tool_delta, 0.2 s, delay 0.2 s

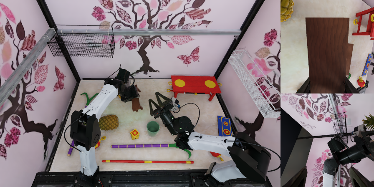R 71 557 427, -53 -33 78, -36 92 15, 74. L -29 702 544, 46 83 31, 86 -51 10, 48. Camera 880, 0 77 63, 100 0 0

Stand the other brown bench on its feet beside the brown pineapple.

R501507500497500500501 L472446514537499524489
